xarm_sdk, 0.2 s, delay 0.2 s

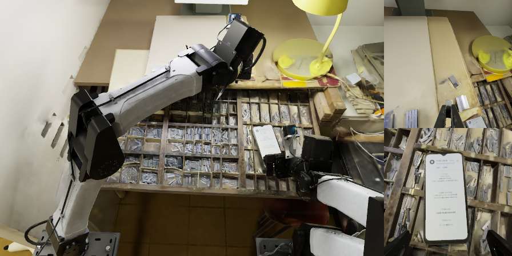R 278 -282 47, 68 12 -73, 18 -98 1, 94. L 444 -115 288, 82 -24 -52, -21 -97 12, 8. Camera -104 -12 736, 58 1 -82, 3 -100 1
right.set_servo_cartesian([277.9, -282.0, 47.5, 179.5, -43.4, 10.6])
right.set_gripper_position(843)
left.set_servo_cartesian([444.0, -115.2, 287.7, 166.5, -57.7, -0.8])
left.set_gripper_position(74)

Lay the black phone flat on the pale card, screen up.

right.set_servo_cartesian([284.1, -276.6, 47.4, 180.4, -46.7, 11.4])
right.set_gripper_position(850)
left.set_servo_cartesian([451.8, -117.8, 283.3, 167.1, -58.4, -1.8])
left.set_gripper_position(50)
